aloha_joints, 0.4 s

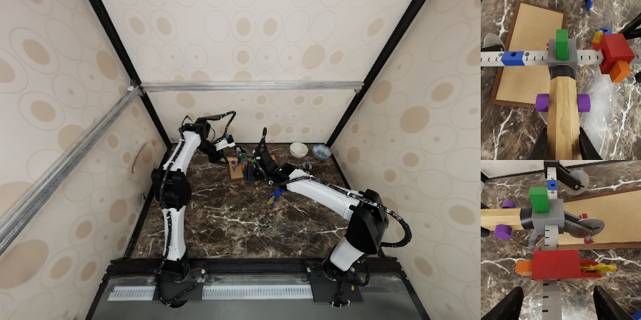R joints 44 101 82 -28 10 35, 373 8 186, 60 33 -73, 16 -94 -30, 69. L joints -9 129 129 -81 37 59, 444 135 192, 3 -62 -79, -95 -27 18, 28. Camera -55 64 799, 63 -1 -77, -1 -100 0
[-0.149, 2.254, 2.256, -1.422, 0.653, 1.038, 0.29, 0.763, 1.770, 1.439, -0.491, 0.180, 0.614, 0.72]

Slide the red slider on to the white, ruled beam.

[-0.150, 2.256, 2.263, -1.437, 0.672, 1.042, 0.00, 0.774, 1.721, 1.404, -0.480, 0.181, 0.614, 0.29]
